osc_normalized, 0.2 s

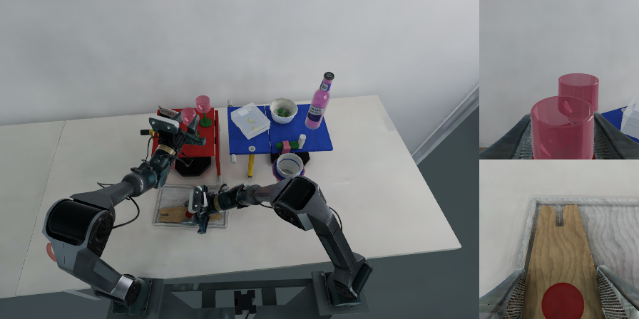R 247 164 19, 1 83 -56, 100 -1 0, 58. L 454 132 269, 92 -39 0, -39 -92 0, 45. Camera -123 11 916, 54 -3 -84, -4 -100 1

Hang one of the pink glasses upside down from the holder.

[-0.005, 0.002, 0.002, 0.001, 0.003, 0.002, 0.08, 0.000, 0.000, 0.000, 0.000, 0.000, 0.000, 0.35]
